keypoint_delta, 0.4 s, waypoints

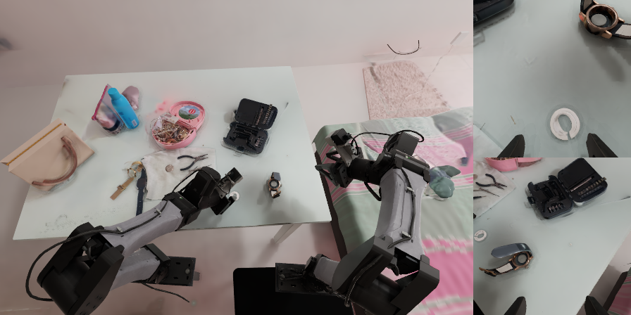R 258 637 317, -55 65 53, 71 3 70, 54. L -26 781 272, 51 76 41, 61 1 -79, 56. Camera 827, 0 89 46, 100 0 0

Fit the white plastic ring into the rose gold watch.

R500498499501503502509498507 L508510502505494502513495496
